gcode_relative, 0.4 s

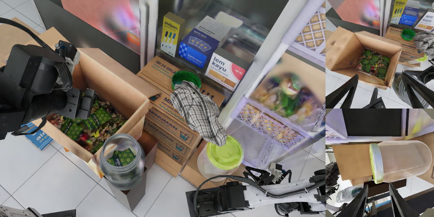R 97 -463 404, 82 51 -27, -23 -13 -96, 44. L 256 111 830, 63 -29 -72, -43 -90 -1, 91. Camera -81 -10 1297, 49 -15 -86, -16 -98 8

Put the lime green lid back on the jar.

T1 G91 G1 X-0.5 Y0.3 Z-0.1 A0.0 B0.0 C0.0 S44.3
T2 G91 G1 X0.0 Y0.0 Z0.0 A0.0 B0.0 C0.0 S91.8
